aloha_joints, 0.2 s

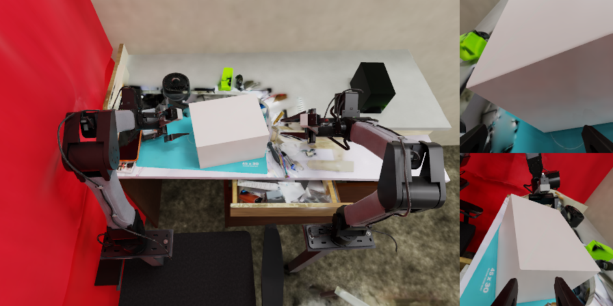R joints -2 83 45 -15 -77 -79, 291 -149 181, 16 97 -16, 90 -7 43, 37. L joints 1 107 59 -7 63 80, 393 175 91, 27 -88 -39, -90 -9 -43, 92. Camera -191 45 861, 50 -3 -86, -4 -100 1
[0.023, 1.867, 1.023, -0.114, 1.103, 1.399, 1.00, -0.033, 1.455, 0.791, -0.262, -1.349, -1.385, 0.40]

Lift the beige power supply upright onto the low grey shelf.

[-0.002, 1.831, 1.078, -0.269, 1.028, 1.523, 0.99, -0.039, 1.501, 0.713, -0.171, -1.355, -1.405, 0.40]
